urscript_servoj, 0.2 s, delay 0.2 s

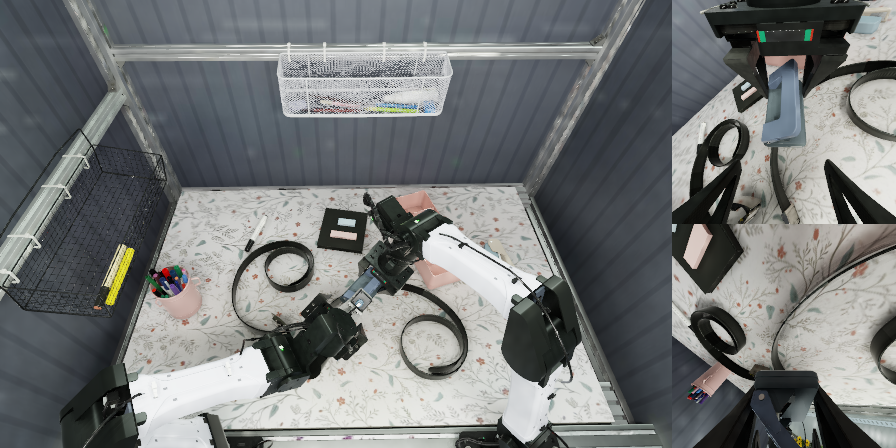R joints 34 109 95 -60 -14 75, 328 -38 135, 8 36 -93, -62 -71 -33, 56. L joints -61 74 43 -10 -29 3, 241 33 150, 75 -35 -57, -60 -71 -35, 85. Camera -111 44 898, 62 0 -78, -1 -100 -1
servoj([0.5957, 1.8987, 1.6521, -1.0491, -0.2495, 1.3072]) # right
rq_move(103) # right
servoj([-1.0595, 1.2896, 0.7491, -0.1720, -0.5145, 0.0506]) # left
rq_move(23) # left

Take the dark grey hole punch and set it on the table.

rq_move(214) # right
servoj([-0.9817, 1.4549, 0.7845, 0.0169, -0.4266, 0.1260]) # left
rq_move(21) # left
